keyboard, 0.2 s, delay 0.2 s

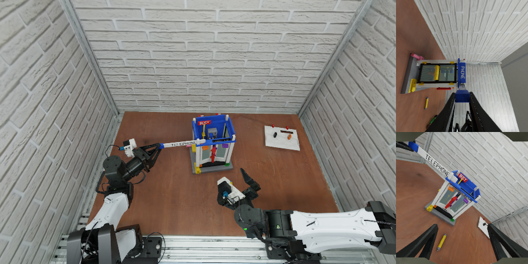R 128 650 303, -22 16 96, 75 -60 27, 88. L -157 654 436, 67 1 74, 1 -100 0, 21. Camera 897, 1 78 62, 100 -1 0

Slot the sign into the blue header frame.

L> d4 w1 x12
